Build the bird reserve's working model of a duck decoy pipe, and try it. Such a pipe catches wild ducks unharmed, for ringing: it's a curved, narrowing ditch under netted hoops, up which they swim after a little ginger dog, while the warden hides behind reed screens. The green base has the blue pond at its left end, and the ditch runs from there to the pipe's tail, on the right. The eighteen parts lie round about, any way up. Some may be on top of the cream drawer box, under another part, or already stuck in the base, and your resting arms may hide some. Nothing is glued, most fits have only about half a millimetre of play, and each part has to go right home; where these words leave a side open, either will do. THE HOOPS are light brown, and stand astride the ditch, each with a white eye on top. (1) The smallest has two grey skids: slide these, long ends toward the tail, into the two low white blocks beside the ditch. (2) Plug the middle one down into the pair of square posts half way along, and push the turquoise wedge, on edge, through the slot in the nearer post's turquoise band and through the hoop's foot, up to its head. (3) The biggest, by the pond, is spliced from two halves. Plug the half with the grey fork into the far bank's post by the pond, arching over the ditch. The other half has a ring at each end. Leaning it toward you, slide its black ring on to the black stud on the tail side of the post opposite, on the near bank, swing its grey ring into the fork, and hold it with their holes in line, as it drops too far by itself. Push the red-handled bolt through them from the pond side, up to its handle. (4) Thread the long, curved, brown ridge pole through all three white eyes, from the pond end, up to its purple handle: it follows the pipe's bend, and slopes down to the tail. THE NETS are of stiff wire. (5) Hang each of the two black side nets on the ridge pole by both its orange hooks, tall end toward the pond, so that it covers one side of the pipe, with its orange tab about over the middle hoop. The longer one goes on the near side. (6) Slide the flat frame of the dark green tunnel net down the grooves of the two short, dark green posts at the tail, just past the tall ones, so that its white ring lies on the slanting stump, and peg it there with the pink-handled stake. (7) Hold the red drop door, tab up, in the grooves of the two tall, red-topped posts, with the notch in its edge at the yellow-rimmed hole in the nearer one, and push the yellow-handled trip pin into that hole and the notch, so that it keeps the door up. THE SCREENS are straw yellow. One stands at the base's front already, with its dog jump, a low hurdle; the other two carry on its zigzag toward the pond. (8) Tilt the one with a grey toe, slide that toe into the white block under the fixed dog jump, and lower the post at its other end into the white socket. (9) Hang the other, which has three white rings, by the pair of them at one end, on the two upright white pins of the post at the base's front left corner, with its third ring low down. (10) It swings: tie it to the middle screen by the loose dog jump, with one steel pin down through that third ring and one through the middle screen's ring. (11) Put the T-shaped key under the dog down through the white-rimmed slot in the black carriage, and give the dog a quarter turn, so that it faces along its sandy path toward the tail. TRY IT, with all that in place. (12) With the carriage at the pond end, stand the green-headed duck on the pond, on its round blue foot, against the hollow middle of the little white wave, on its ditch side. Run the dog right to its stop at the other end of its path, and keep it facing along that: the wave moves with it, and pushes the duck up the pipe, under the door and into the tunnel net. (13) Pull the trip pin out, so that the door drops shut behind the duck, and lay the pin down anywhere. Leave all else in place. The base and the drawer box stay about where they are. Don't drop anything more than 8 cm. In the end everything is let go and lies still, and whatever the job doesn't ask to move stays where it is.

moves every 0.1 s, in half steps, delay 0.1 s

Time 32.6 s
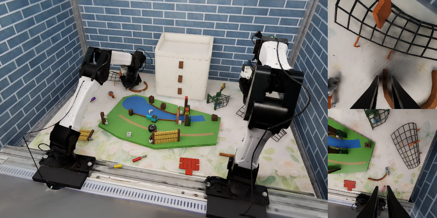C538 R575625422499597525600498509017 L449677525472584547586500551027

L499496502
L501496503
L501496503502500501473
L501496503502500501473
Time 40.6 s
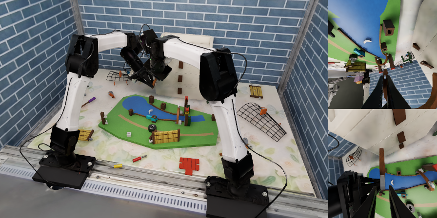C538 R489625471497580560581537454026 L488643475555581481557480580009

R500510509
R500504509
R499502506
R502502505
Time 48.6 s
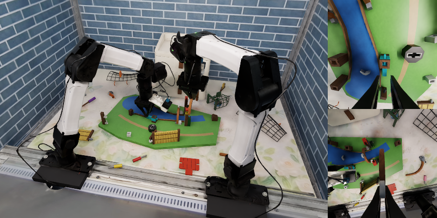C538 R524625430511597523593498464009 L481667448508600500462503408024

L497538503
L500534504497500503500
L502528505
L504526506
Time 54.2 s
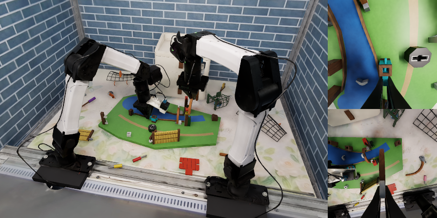C538 R524625430511597523593498464009 L481672449519598492459500409009

L440502524507498509492
L440502522508498512492
L440502522509498515492
L440502524509498519492
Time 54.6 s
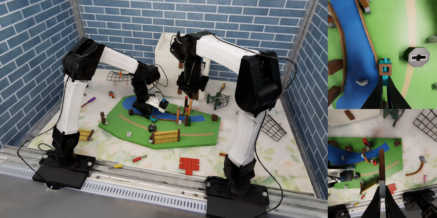C538 R524625430511597523593498464009 L482672449524597490459501409009

L440502522509498519492
L440502524509498519492
L440502524509498519492
L440502522509498519492
L500500500500500500492
hold
L497500503
L496500505
L489502506
L483502508502498505492
L479502508
L474502510
L474502510
L468502512
L463502515
L463502515
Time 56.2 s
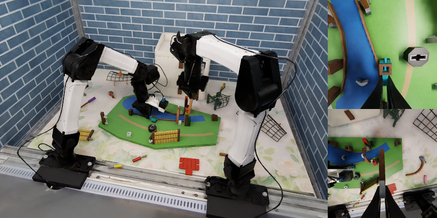C538 R524625430511597523593498464009 L482672449525596489459500409009

L458502517504500506492
L453502519504500506492
L453502519504500506492
L447502521505500509492
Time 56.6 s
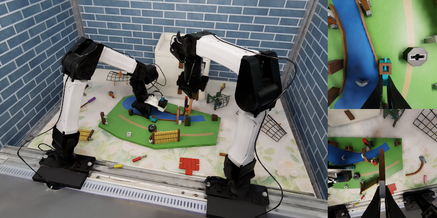C538 R524625430511597523593498464009 L482671449528595487459500409009

L442502523506500511492
L440502524508500512492
L440502524509498515492
L440502524510498517492
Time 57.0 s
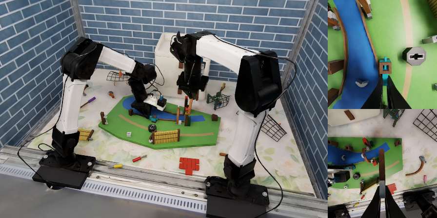C538 R524625430511597523593498464009 L482671449532594485459499409009

L440502524512498518492
L440502524512498518492
L440502524512498518492
L440502524511498520492
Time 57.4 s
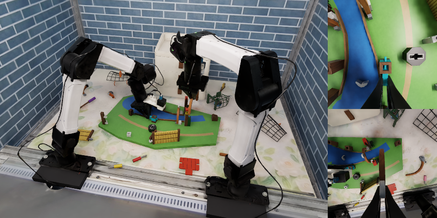C538 R524625430511597523593498464009 L482671449532594485459500409009

L440502524511498520492
L440502524511498520492
L434504526512498523492
L428504525511498524492
L427504527513498525492
L422504529512496527492
L415506531512496527492
L417506530512496527492
L412506532512498527492
L407506534512498527492
L404506535512498527492
L402504536513498525492
L401504538511498524492
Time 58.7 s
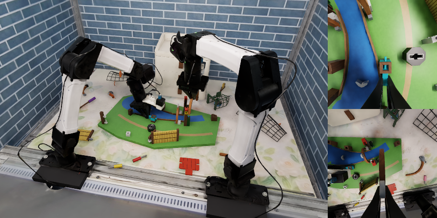C538 R524625430511597523593498464009 L481671449533593485458500409009

L401504538512498523492
L407504534511498524492
L412504532513496525492
L418504528512496527492
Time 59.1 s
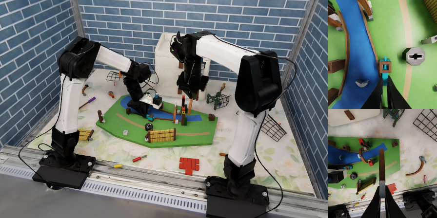C538 R524625430511597523593498464009 L478671451535592484457500410009

L421504527512496527492
L421504527512496527492
L421504527512496527492
L421504527512496527492
L421504527512496527492
L436502522510496522492
L448502519508496517492
L458500517507496514492
L464500513506496511492
L470500513505496509492
L471500511505496509492
L476500511504498506492
L481500509504498506492
L486500507504498506492
L491502507503500503492
L491502507
L491502507
L491502507
L491502507
L491502507
L491500507
L491500507
L491500507
L493500506
L500498500500500500492
L508496497499502497492
L511494494498502495492
L517492492497504492492
L523490488496504489492
L525488487496506489492
L531486483495506487492
L537484479493508482492
L541482476493508482492
L547480472492510479492
L553478468489510476492
L553478468489510476492
L556476466488510473492
L562474463488510473492
L565476461488510473492
L570476459488510473492
L574476456488510473492
L578476455488510473492
L582476453488510473492
L585476450488510473492
L589476449488512473492
L593476447488512473492
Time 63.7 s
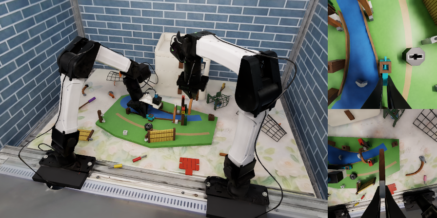C538 R524625430511597523593498464009 L478671451535592484458500409009

L593476447487512470492
L592476448487512470492
L592476448486514468492
L592476448486514468492
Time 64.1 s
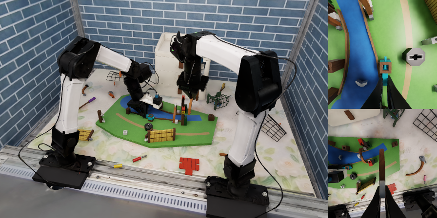C538 R524625430511597523593498464009 L478671451533593485459500409009

L592476448486514468492
L592476448486514468492
L592476448486514468492
L592476448486514468492
L596474444485514465492
L602472442484516462492
L606470437483518460492
L608468438483518460492
L612468433483518460492
L617466431482518457492
L617466431482518457492
L620466430482518457492
L623466427482520457492
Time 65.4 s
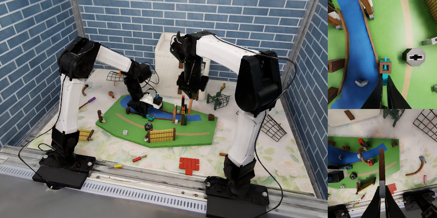C538 R524625430511597523593498464009 L478671450533593485459499409009

L623466427482520457492
L623466427482520457492
L622466429482520455492
L622466429482520455492
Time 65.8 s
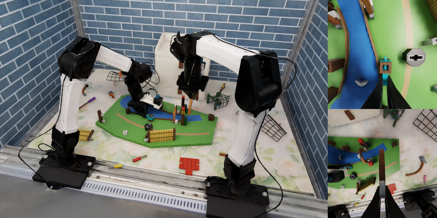C538 R524625430511597523593498464009 L478671450532594485460499408009

L623466427480522454492
L623466427480522454492
L622466429482522455492
L622466429480522454492
L622466429480522454492
L622466429480522454492
L623466427480522454492
L622466429480522454492
L623466427480520454492
L500500500500500500492
hold
L507498494
L512498492
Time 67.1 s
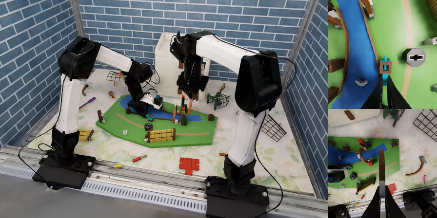C538 R524625430511597523593498464009 L478671450532594486459500409009

L514498493
L514498493499500497509
L514498493
L512498492
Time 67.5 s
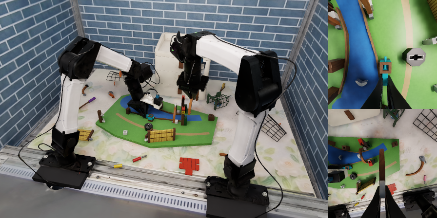C538 R524625430511597523593498464009 L478671450532594486459500409010

L511498494
L509498495
L502500496500498500500
L497502501499498502500
L493502501
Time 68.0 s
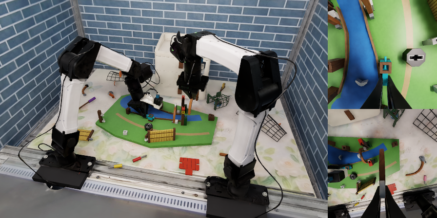C538 R524625430511597523593498464009 L478671450532594486460499408010

L489504504500498504500
L484504506
L481504509
L476504509
L479504508
L474504510
L471504511
L474504510
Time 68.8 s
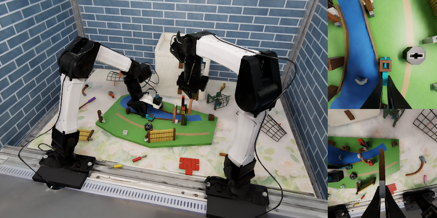C538 R524625430511597523593498464009 L477671451531594485460499408010

L474504510
L472502510502502501500
L474502510
L472502510501502498500
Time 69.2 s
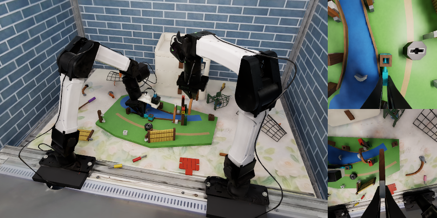C538 R524625430511597523593498464009 L475671452531594485460498408010

L471500511
L474500510502502496500
L482496505
L490496502
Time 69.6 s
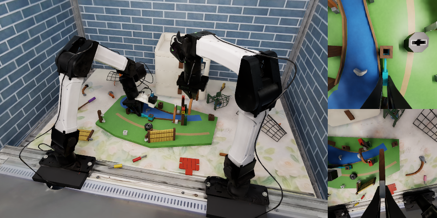C538 R524625430511597523593498464009 L471672454531594485460498408010

L494494498
L496494498
L496494498
L496492498
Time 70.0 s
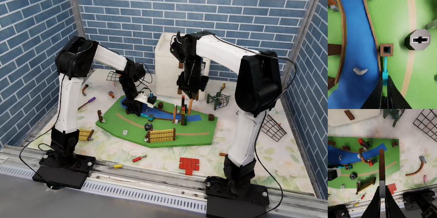C538 R524625430511597523593498464009 L471672454531594485459499409010

L498492499
L502492501
L504496500
hold
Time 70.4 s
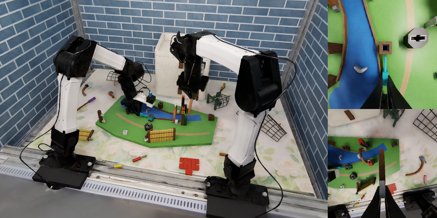C538 R524625430511597523593498464009 L471671454532594486459500409010

hold
hold
hold
hold
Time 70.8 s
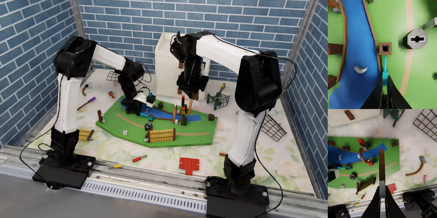C538 R524625430511597523593498464009 L471671454533593485459500409010

L493494497497502501490
L487488494
R490500509 L473472497497504501491
R478500516498502499493 L462456501497504503491
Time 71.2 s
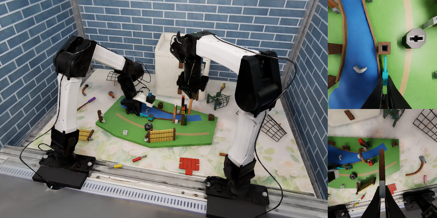C538 R524625430511597523593498464009 L470671453533593485458499409009

R456498536 L451442507497506501491
R440496548498504499493 L446434514500508500491
R446498540 L454444511500508500491
R448502534 L442458512502508501491
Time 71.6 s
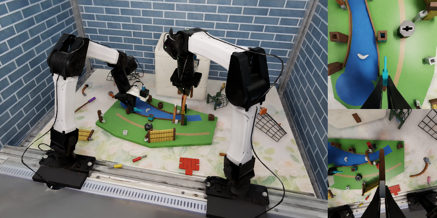C538 R515625438510597523593499464009 L462662457533593485458500409009

R449504532499506497493 L432472516503508499491
R441506540 L418480523504506500491
R455508528 L437484519504506500491
R455518524497504497493 L446506509503506499491
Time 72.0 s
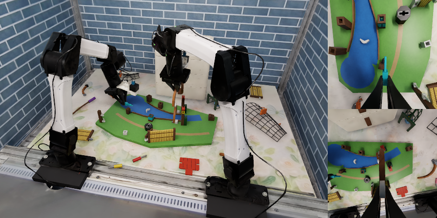C538 R506625445510597523593499463009 L450659461534593487459503409009

R450522524497504497493 L449528502500504500491
R438524532 L444544500
R431536533499504497493 L447540497497500501491
R433542530501504498493 L460528498497500501491
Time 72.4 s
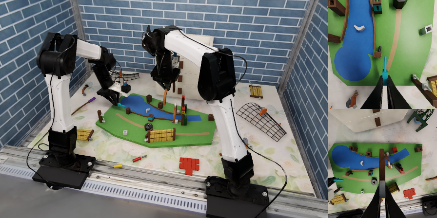C538 R496629451510597523593500463009 L442663461534593487459503409009

R436542527503504499493 L473524493
R451534518 L480520491495502502491
R461534516 L486516492
R472536510500502500493 L492512494
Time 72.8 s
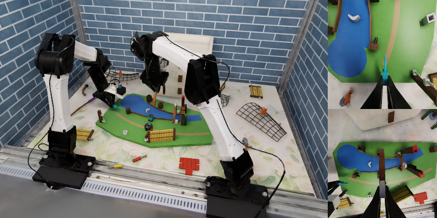C538 R487634455509597525593501463009 L439665461535593487459503409009

R476538509 L494510493
R479538508 L496510494
R477540508502500501493 L497512492
R478534506 L496510494
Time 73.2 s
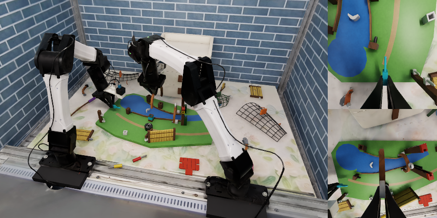C538 R485639456509597524593500462009 L439665461535593487458503409009

R487530501501500498493 L496510494
R493524497 L496510494
R501528494497502497493 L496506494
R505530489495502496493 L497502497
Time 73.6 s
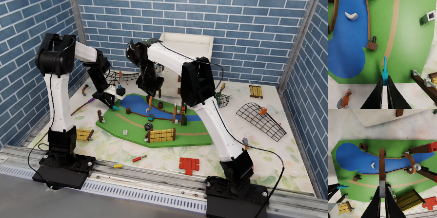C538 R484642456510597524593500463009 L439666461534593486458501409009

R504520491 L497500497
R501510494
R497500497
R496492498
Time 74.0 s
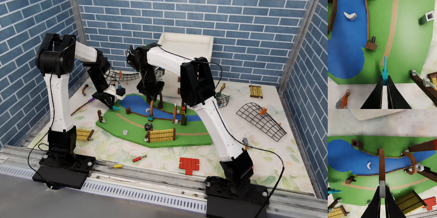C538 R484646455511597522593497463009 L438666460534593485458501409009

R497492497
R497492497
R499492497
R500492496
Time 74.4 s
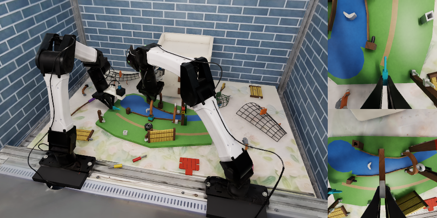C538 R484646455511597522593498462009 L438666460534593485458500409009

R499490497
R501490498
R500490500
R502492501
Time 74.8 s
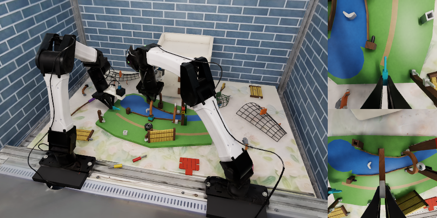C538 R484645455511597522593498462009 L438666460534593485458500409009

R502496501
hold
hold
hold
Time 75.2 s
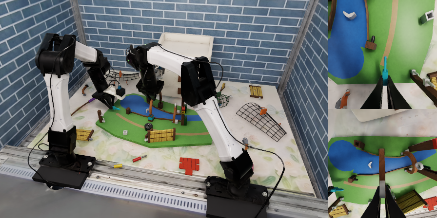C538 R484644455510597523593499462009 L438666460534593485458500409009

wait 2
R500506500499500497493
R500510500
R500514500500498496493
R498518499
R496520498
R496518500
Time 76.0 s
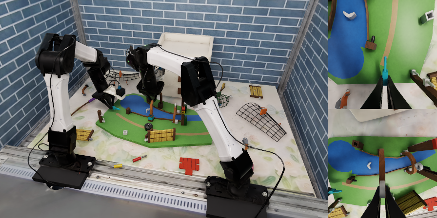C538 R484646455512597523593498462009 L438666460534593485458500409009

R496516500
R496516500498498499493
R496512500
R496512498
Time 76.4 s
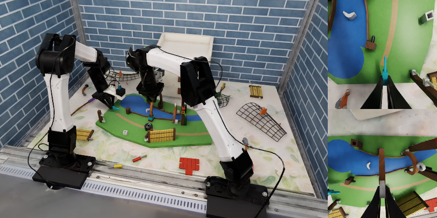C538 R484647455512597523593497462009 L438666460534593485458500409009

R498512499
R496512498
R496512500
R496512500
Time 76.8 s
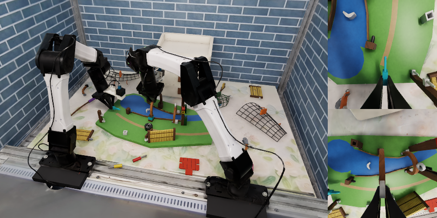C538 R484647455512597523593497463009 L438666460534593485458500409009

R496512500
R497512501
R497510501
R497510501
R497510501
R498510499
R498510499
R498510499
R499510497
R502508496
R503504497
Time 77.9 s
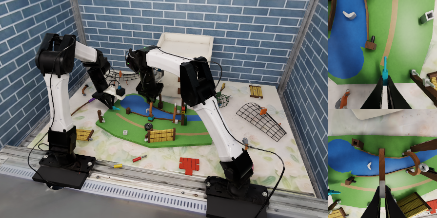C538 R484648455512597523593498463009 L438666460534593485458500409009

hold
hold
R503498499
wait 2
R500504500
R499510502
R500512500
R500516500
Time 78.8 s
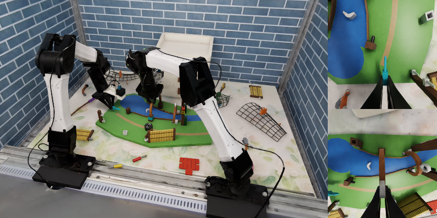C538 R484649455512597523593497463009 L438666460534593485458500409009

R499516502
R499512502
R499512502
R500514500
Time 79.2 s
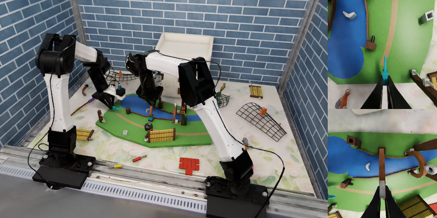C538 R484652455512597523593497463009 L438666460534593485458500409009

R502514501
R501514498
R502510496498500499493
R505514493
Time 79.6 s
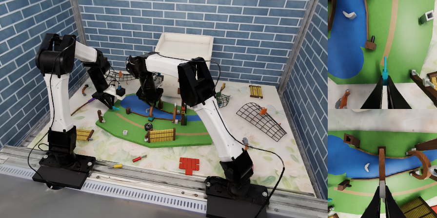C538 R484654455512597523593497463009 L438666460534593485458500409009

R505514493
R505514493
R505514493
R505514493
R505514493
R505514493
R505514493
R505514493
R505514493496500498514
R505514493496500498509
R505512493496500498507
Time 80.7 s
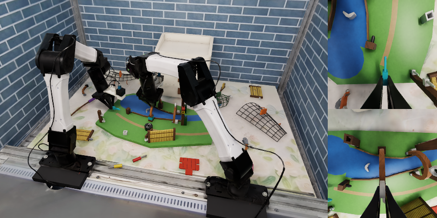C538 R484655455512597522593497463014 L438666460534593485458500409009

hold
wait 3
R503480493499500497500
R504460486
R504434486499498497500
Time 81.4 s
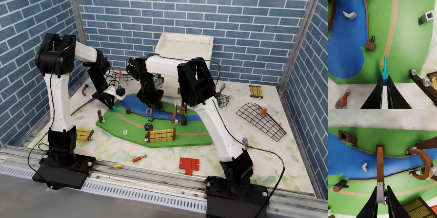C538 R484655453513597521593495463018 L438666460534593485458500409009

R501414487500494500500
R528408497498490499500
R554414506496488498500
R589418510494484499500 L515488496497496501491
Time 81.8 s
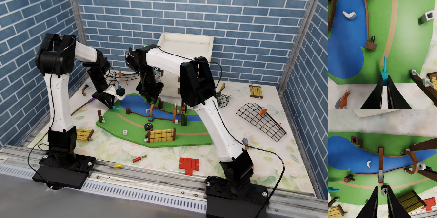C538 R485646453513597520594495468018 L438666460534593485458500409009

R615408521497484503500 L533478490495494502491
R634396519499482506500 L561444494497492501492
R638394509501478507500 L584412502502492501492
R637408496500474504500 L608386523515490491492
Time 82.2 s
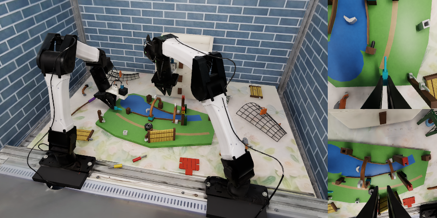C538 R503638458512598517595494471018 L443664459533593483460497408009

R634422488500470504500 L616374533521486483492
R633436475500468504500 L618422529519488486492
R634440468502468505500 L621470522514492488492
R629442458506468507500 L582544496503498499492
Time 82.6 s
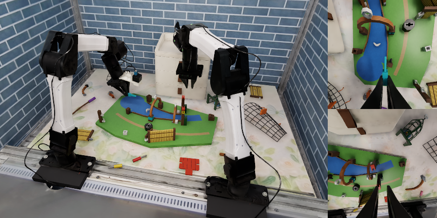C538 R530629455509599513598494481018 L462649464538592494461510408009

R625442454510466507500 L543596486494502508492
R619450442513464506500 L500610480493496512492
R615456436515464505500 L475598483495492511492
R607470429518462503500 L495562487501494507492
